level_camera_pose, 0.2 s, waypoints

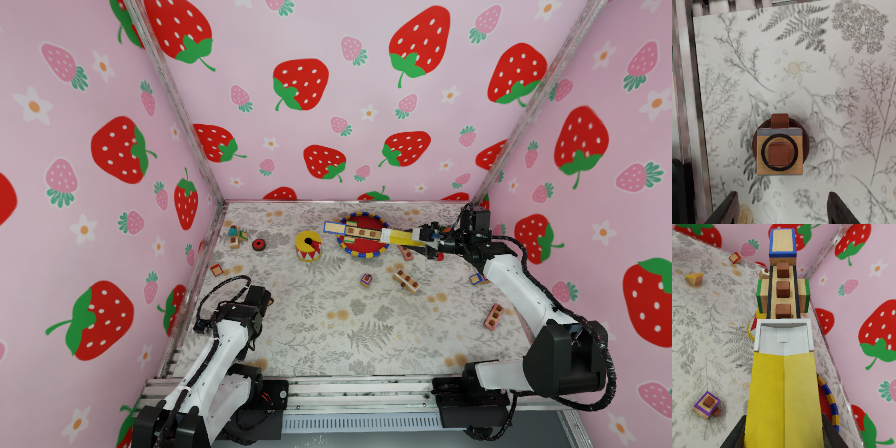R 212 635 465, -87 34 35, 15 -50 85, 38. L -286 826 232, -49 87 7, 13 0 99, 52. Camera 904, 1 78 63, 100 -2 0
R553659366413534535515450585038 L428706308451587507513500599052

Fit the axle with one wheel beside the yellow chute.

R553659366413534535515450585000 L427709308451587506512500599053
